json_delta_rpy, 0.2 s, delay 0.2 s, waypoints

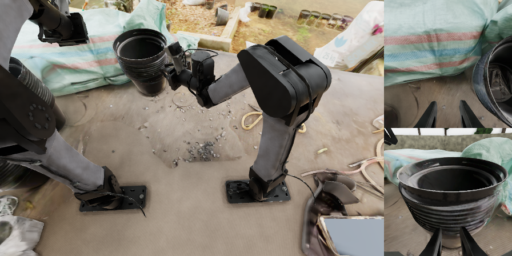R 424 66 162, 65 75 -12, 75 -66 1, 26. L 439 320 266, 66 9 -74, 15 -99 2, 30. Camera -85 -7 555, 52 -4 -85, -5 -100 1

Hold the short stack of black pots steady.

{"right": {"position": {"x": 6.2, "y": 4.3, "z": -23.2}, "rotation": {"roll": -0.8, "pitch": 3.1, "yaw": -1.5}}, "left": {"position": {"x": 36.2, "y": -37.8, "z": -16.0}, "rotation": {"roll": -7.3, "pitch": -0.8, "yaw": -1.3}, "grip": 0.33}}
